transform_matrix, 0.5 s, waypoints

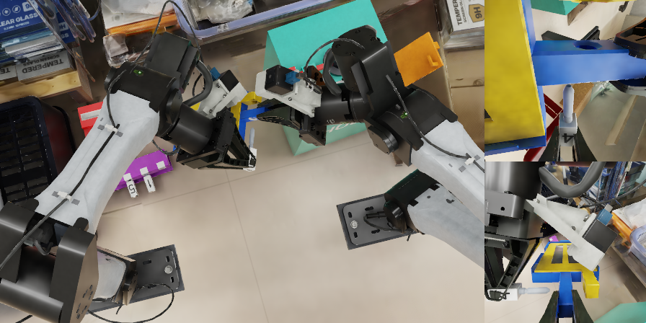R 193 -48 344, 24 82 -52, 94 -33 -8, 14. L 128 -2 330, -48 -65 -59, -11 -62 78, 13. Camera -8 36 1157, 16 -4 -99, -23 -97 0
right matrix: 0.239 0.941 0.240 0.193 0.465 -0.328 0.822 -0.048 0.852 -0.085 -0.516 0.344; gripper: 0.014
left matrix: 0.871 -0.111 -0.479 0.128 -0.437 -0.620 -0.651 -0.002 -0.224 0.776 -0.589 0.330; gripper: 0.013

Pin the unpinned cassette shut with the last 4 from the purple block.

right matrix: 0.238 0.941 0.240 0.193 0.466 -0.327 0.822 -0.048 0.852 -0.084 -0.516 0.344; gripper: 0.000
left matrix: 0.878 -0.137 -0.459 0.136 -0.440 -0.608 -0.661 -0.003 -0.189 0.782 -0.594 0.337; gripper: 0.000
